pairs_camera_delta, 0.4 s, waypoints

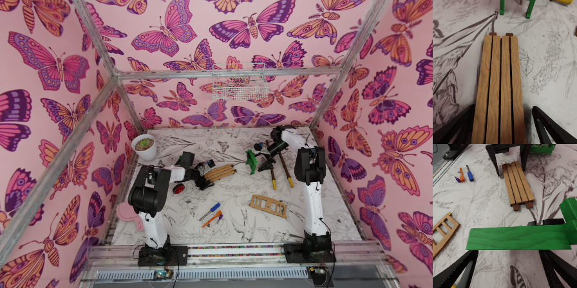R 215 103 975, -71 63 32, -27 -66 70, 92. L -37 182 978, 67 25 70, 38 69 -62, 88. Camera 887, -2 -64 -77

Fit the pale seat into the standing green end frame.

R: position x=-12 y=-14 z=+0 rotation rx=+5.3 ry=-0.6 rz=+0.7 | L: position x=+2 y=-5 z=+6 rotation rx=+1.1 ry=-1.0 rz=-0.7
